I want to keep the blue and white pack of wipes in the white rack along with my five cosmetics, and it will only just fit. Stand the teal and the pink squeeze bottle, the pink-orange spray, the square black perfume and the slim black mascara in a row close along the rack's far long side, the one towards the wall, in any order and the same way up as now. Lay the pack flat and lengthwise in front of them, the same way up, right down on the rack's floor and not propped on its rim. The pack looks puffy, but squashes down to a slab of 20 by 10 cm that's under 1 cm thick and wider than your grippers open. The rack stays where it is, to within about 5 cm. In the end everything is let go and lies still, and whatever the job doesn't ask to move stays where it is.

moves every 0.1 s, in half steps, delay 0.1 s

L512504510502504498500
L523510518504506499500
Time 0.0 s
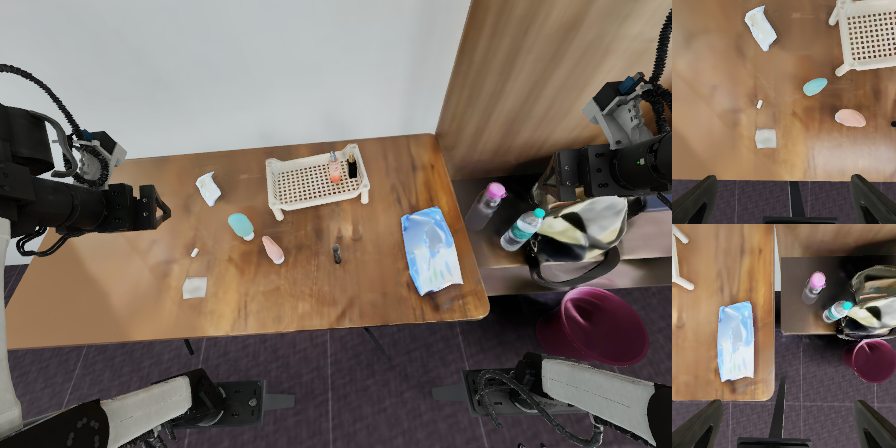C559 R586596324497588548600501505094 L408598317498589545600499506094

L549520542511512498500
L570526562515516495500
L587528581523520494500
L592524594530520493500
L599524604534520492500
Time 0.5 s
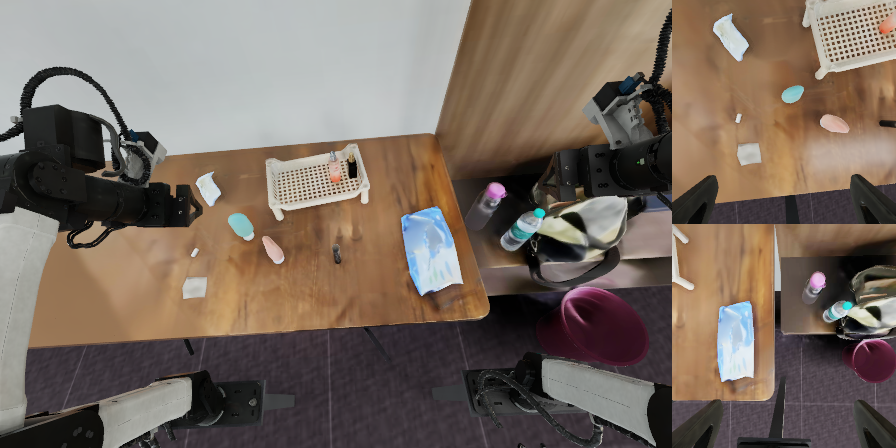C559 R586596324497588548600501505094 L420605325506588548600497493094

L602522610534520490500
L603524617534520490500
L602526618535520488500
L605524617535522488500
L607520615535524486500
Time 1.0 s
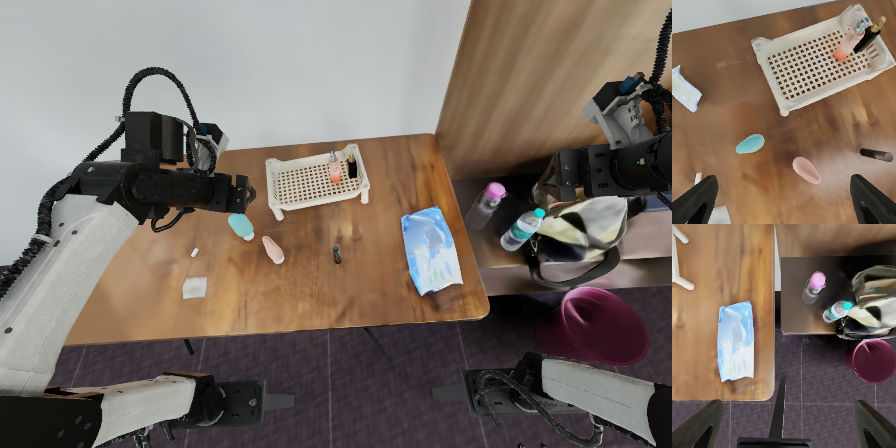C559 R586596324497588548600501505094 L440614342518580558597496476094

L613516614537526486500
L618516611535526484500
L620516608535528484500
L622516608535530484500
L622510608537532485500
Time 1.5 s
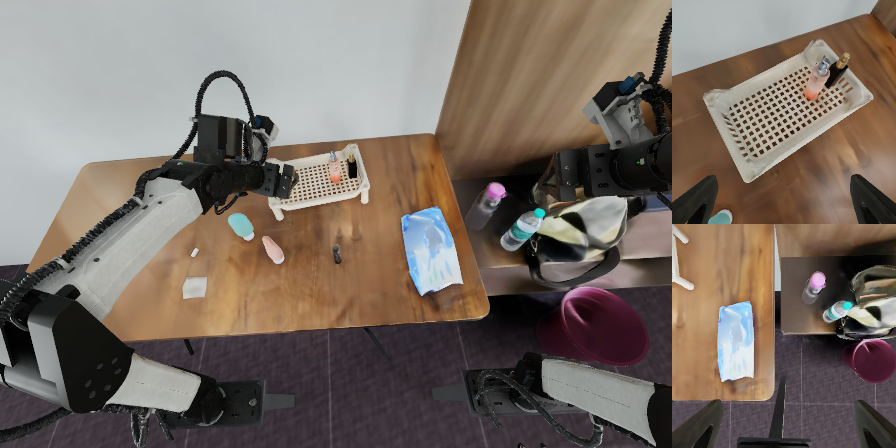C559 R586596324497588548600501505094 L460625361530570564592496461094

L626500611539532485500
L622482608543532486500
L618472601543532486500
L595468579537528486460
L574466560530522489460
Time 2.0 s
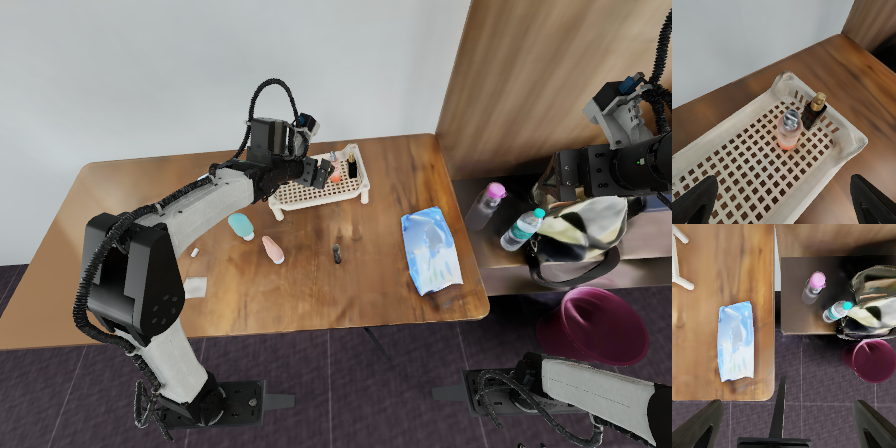C559 R586596324497588548600501505094 L479634378544560567585497447085

L550464538524516490478
L538462525520512493500
L530466516516510493500
L528470513513510494500
L526474511513510496500
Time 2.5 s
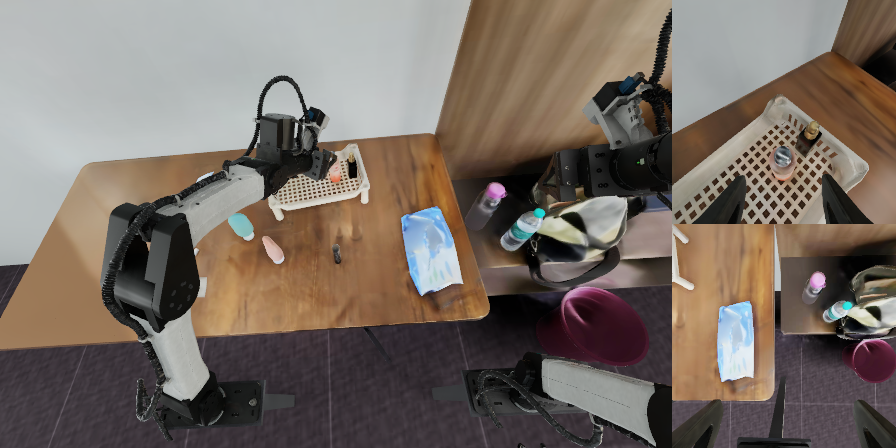C559 R586596324497588548600501505094 L484633383548554569582498443054

L526476511511510496500
L523480510511508496500
L515488507507506497500
L506496503
hold
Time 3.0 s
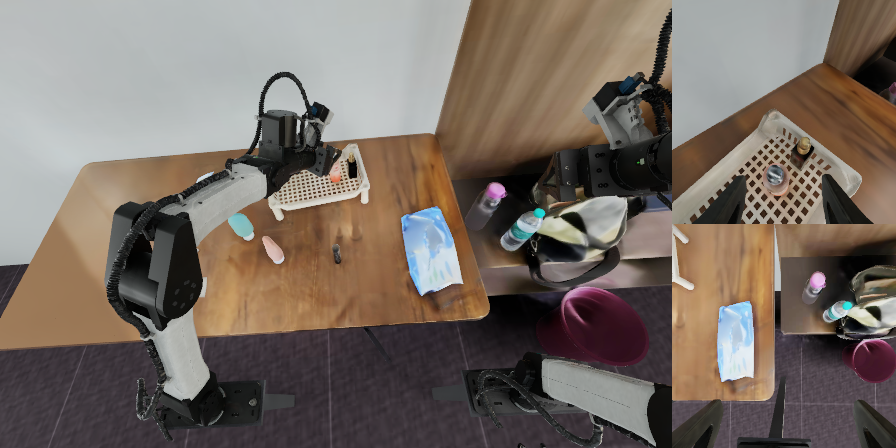C559 R586596324497588548600501505094 L487630384553550569580500440054

hold
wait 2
L497506504
L497512506
L496524511
L495532515
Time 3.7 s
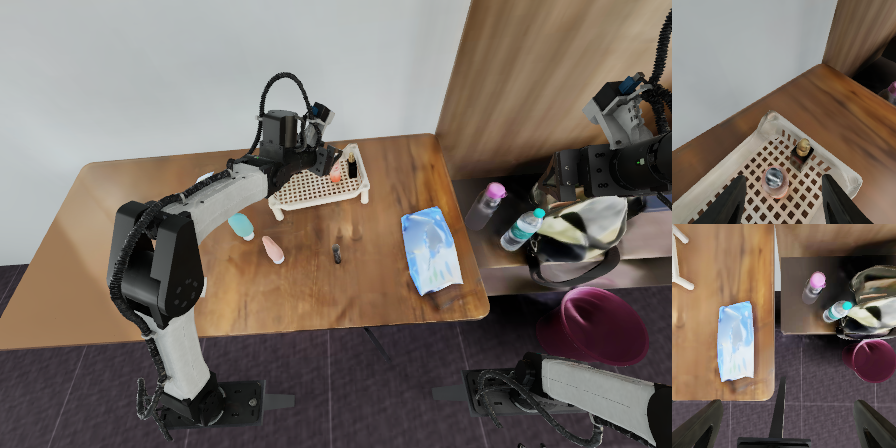C559 R586596324497588548600501505094 L488631385553549569579500439054

L494536519
L492534521500496500500
L495530517
L495524515
L494522513
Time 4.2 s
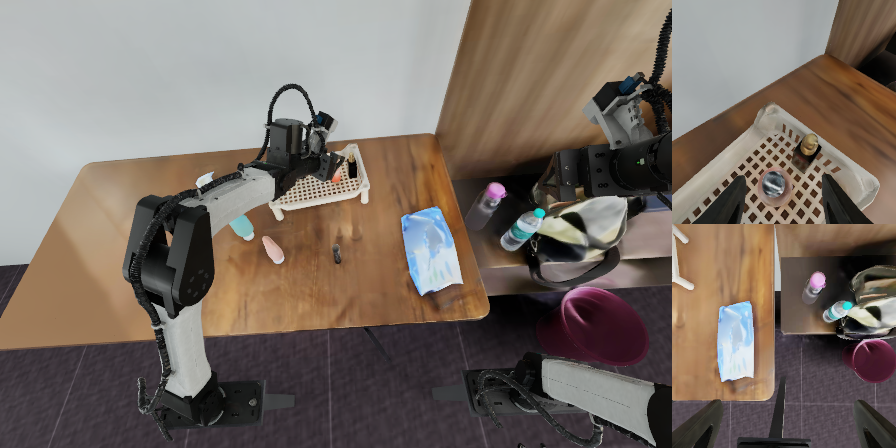C559 R586596324497588548600501505094 L489639387553551568579500439054

L492526513
L490530510
L490536508
L489538504
L489542502
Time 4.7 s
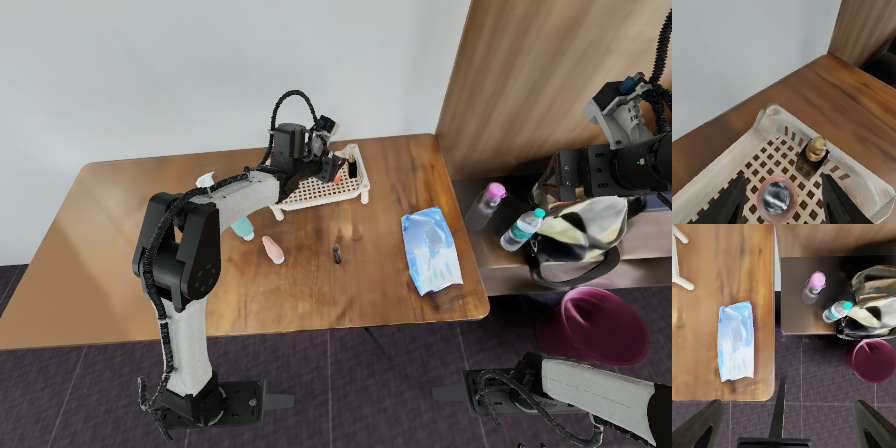C559 R586596324497588548600501505094 L489642389554549569579500439054

L487546502
L488550500
L486550497493496503500
L487548494493498503500
L485538493493498503500
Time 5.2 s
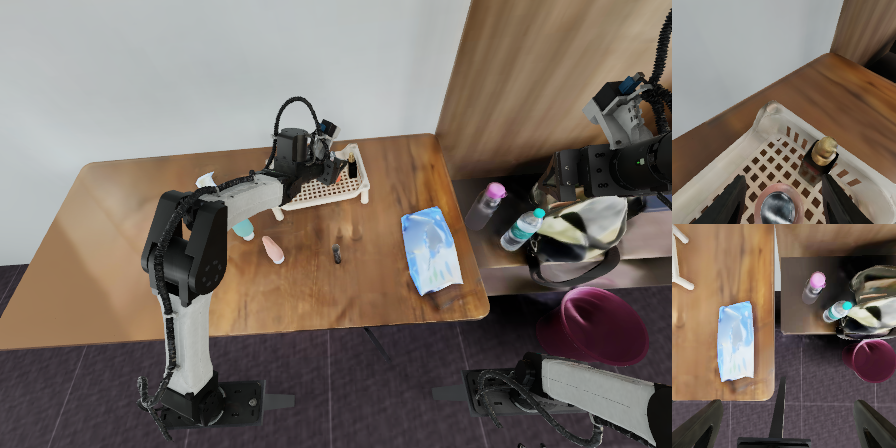C559 R586596324497588548600501505094 L490646391554548570579501439054

L485532491494498501500
L485530491493498503500
L486530489493498503500
L486532489493496503500
L486532489493496503500
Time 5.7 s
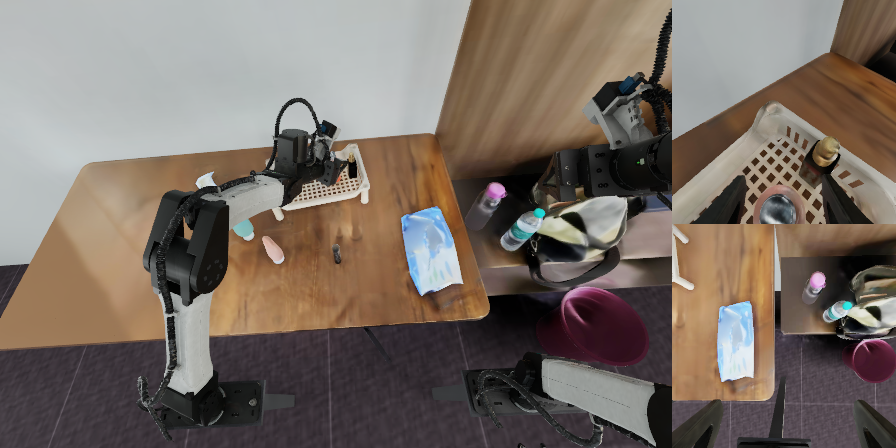C559 R586596324497588548600501505094 L490647391554547570579501438054

L487528492493496503492
L488516498496498501492
L489506502498498500484
L491506502498498500484
L492506501498498500484
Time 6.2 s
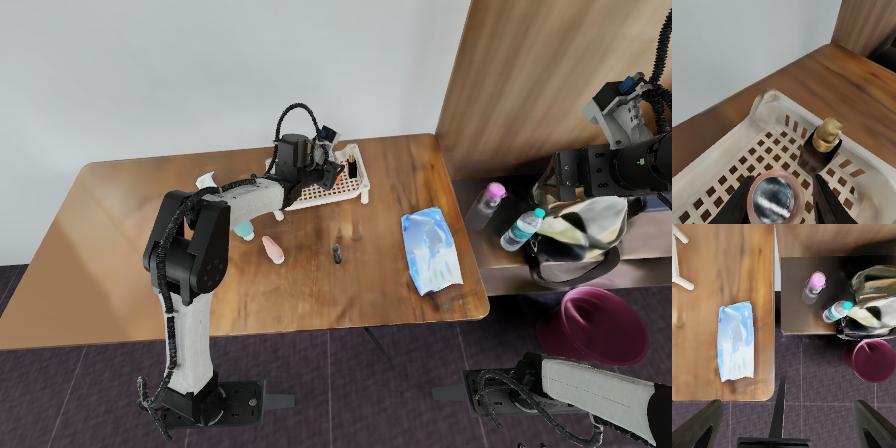C559 R586596324497588548600501505094 L489650390553549569579500439037

L496504501498498500484
L497492495498498500484
L498478491498498500484
L496466489498500502492
L495454485498500502492
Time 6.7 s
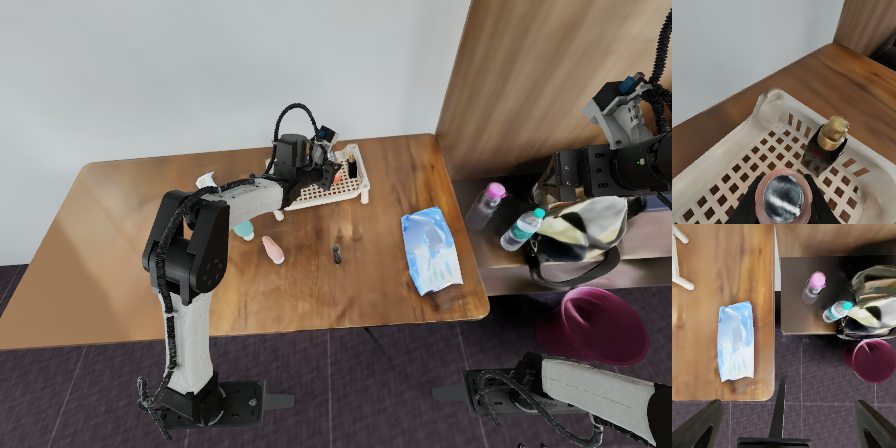C559 R586596324497588548600501505094 L488650390553549569579500439027

L495454485498500500492
L494456487
L496456489
L496454489
L496454489
L496454489
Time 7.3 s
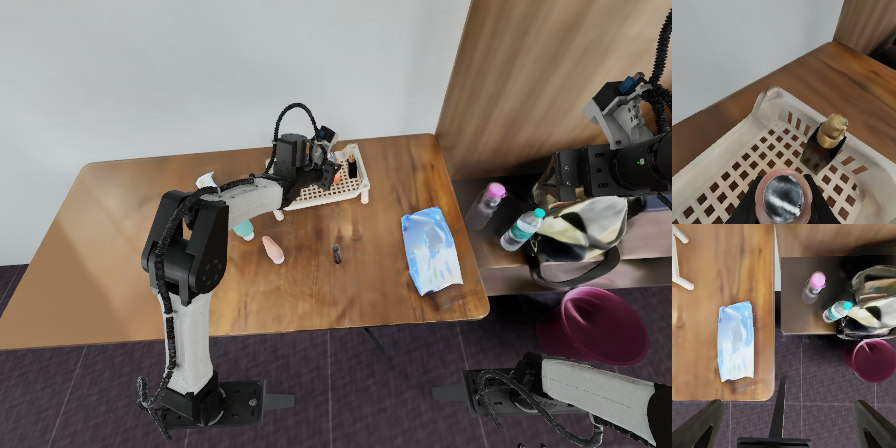C559 R586596324497588548600501505094 L488650389553550568579500439027

L498456491
L500458498
L502468502507500497490
L501482504
L501496504
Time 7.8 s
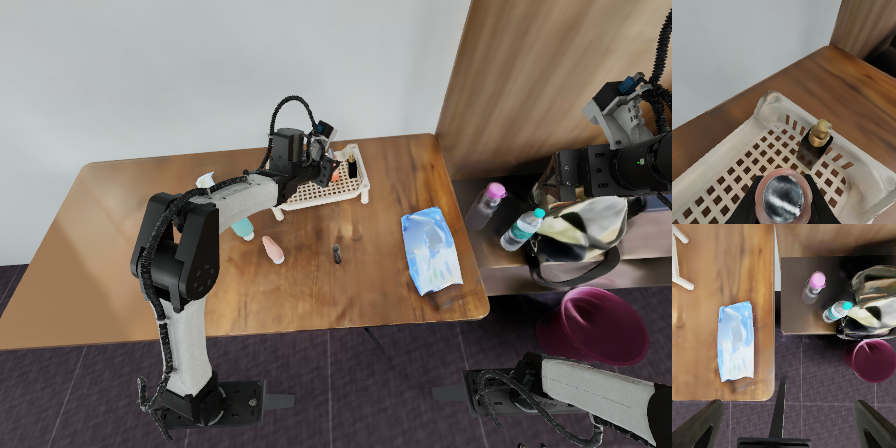C559 R586596324497588548600501505094 L488645387553551568579499439027

L501498504
L501498504
L501498504
L502498502
L501498504
L502498502
L502498502
L502498502
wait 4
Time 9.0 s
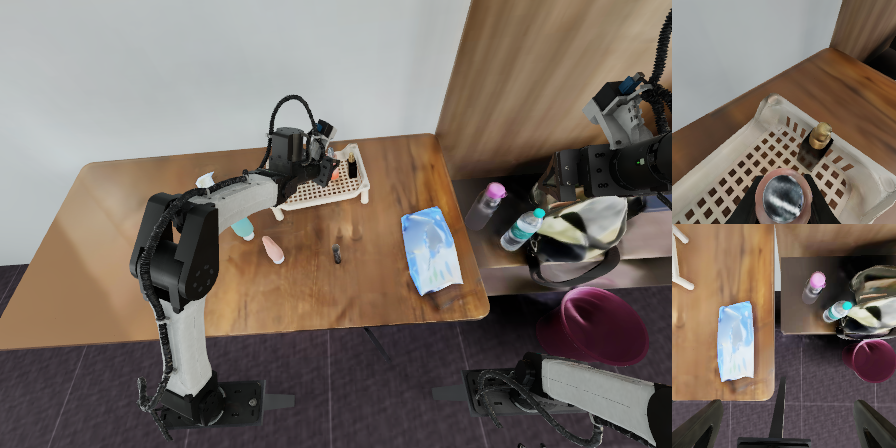C559 R586596324497588548600501505094 L488644388553550569579500439027

hold
hold
hold
L495504515500504502490
L489504528500510502490
L489504557500520502490
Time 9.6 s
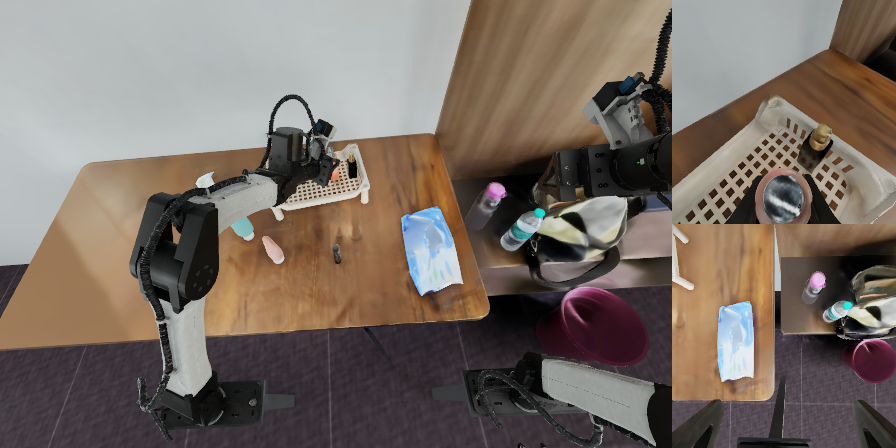C559 R586596324497588548600501505094 L487643389554549569579500439027

L492516578497530504490
L529540562493538507490
L565560532486542510490
L584572499482538511490
L584570483482534511490
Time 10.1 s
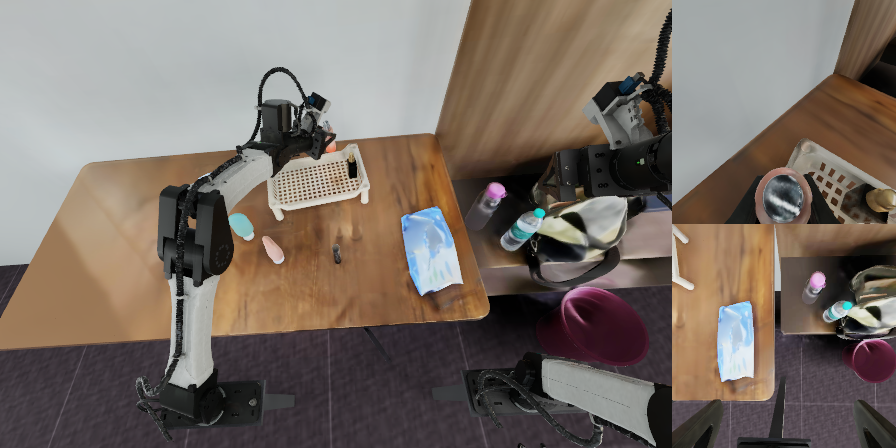C559 R586596324497588548600501505094 L487637406563543565571503430027

L563570477484526509490
L540568483486518508490
L520570489486512508490
L511568496488508508490
L511564498489506506490
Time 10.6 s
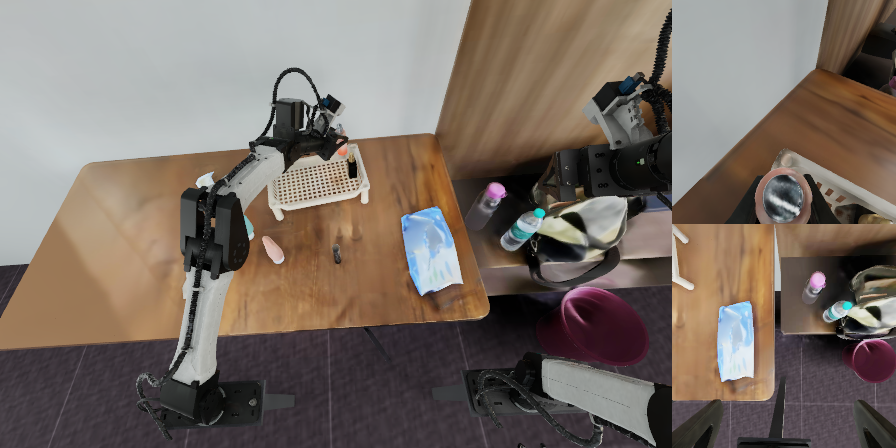C559 R586596324497588548600501505094 L494642406568545558564502423027

L511560496489506506490
L513556494491508506490
L511556494491508506490
L512554492491508506490
L510554492491506506490
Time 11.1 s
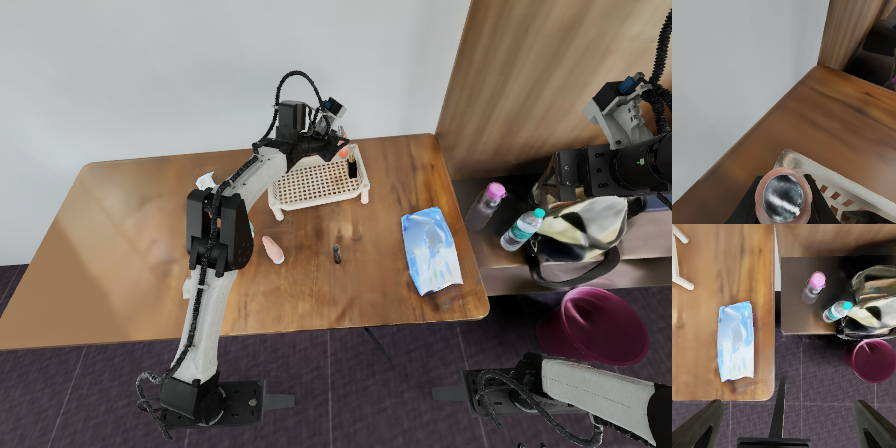C559 R586596324497588548600501505094 L495644408568546557563502423028

L510550492491506506490
L508548491491506506490
L508548491491506506490
L508548489491506506490
L508546489491506504490
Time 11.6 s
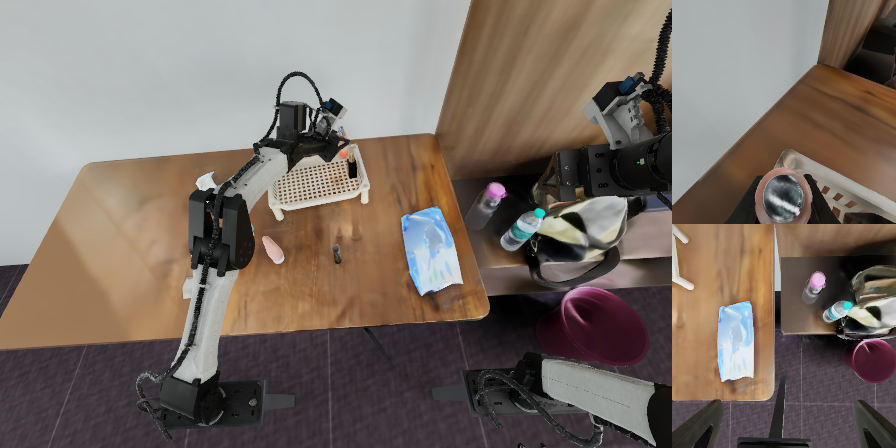C559 R586596324497588548600501505094 L495646408568546556563502422028

L506532489491504502490
L506532489491502502490
L504532491491502502490
L501530492491500502490
L499530494491500502490
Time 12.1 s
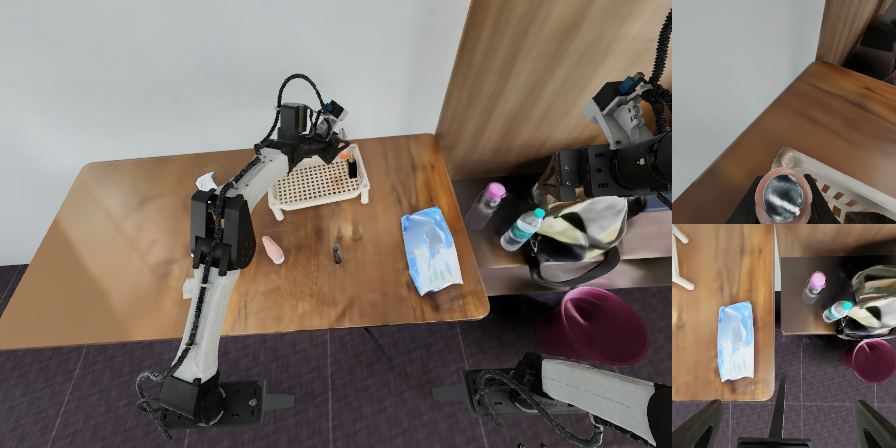C559 R586596324497588548600501505094 L495647408569547555562502421027

L497530493491500502490
L497530493491500502490
L497528493491500502490
L497528493491500502490
L497528493491498502490
L497526493491498502490
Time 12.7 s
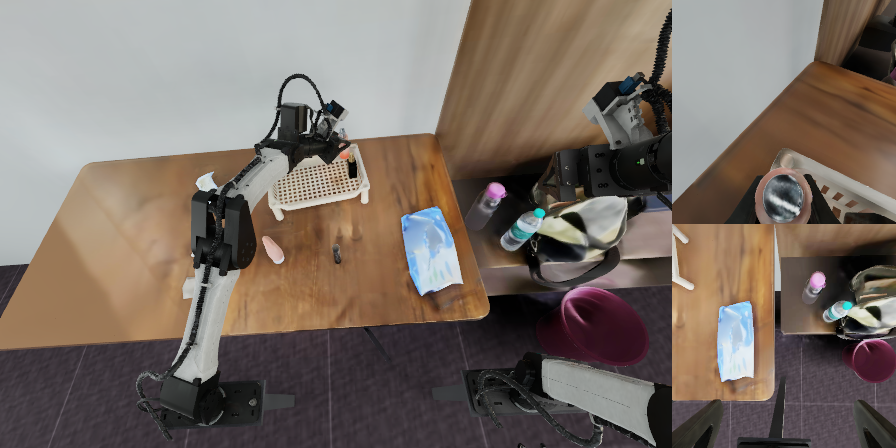C559 R586596324497588548600501505094 L496647408570546555561502421028

L497524495493498503490
L497522495493498503490
L497522495493498503490
L497522495493498503490
L496522497493498503490
L496522497493498503490
L496520497493498503490
L496520497493498503490
L496520497495498503490
L496520497495498503490
L496520497493498503490
L496520497493498503490
L496514497493498503490
L496508497493498503490
L498496498495498503490
L498484498
L498478498
L500474500
